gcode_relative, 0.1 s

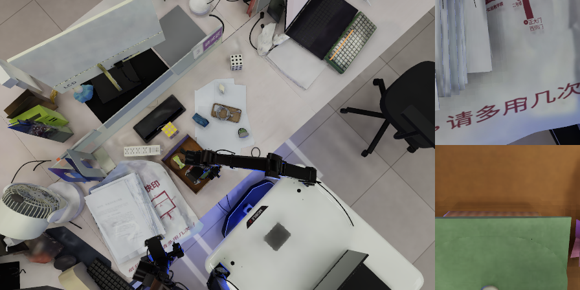R 386 -3 48, -2 14 -99, 100 -1 -2, 68. L 270 352 177, 31 -15 -94, -43 -90 0, 87. Camera 307 0 1279, 9 -10 -99, -73 -69 0

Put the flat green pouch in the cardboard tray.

T1 G91 G1 X0.1 Y0.5 Z0.0 A0.0 B0.0 C0.0 S60.3
T2 G91 G1 X0.0 Y0.0 Z0.0 A0.0 B0.0 C0.0 S87.8
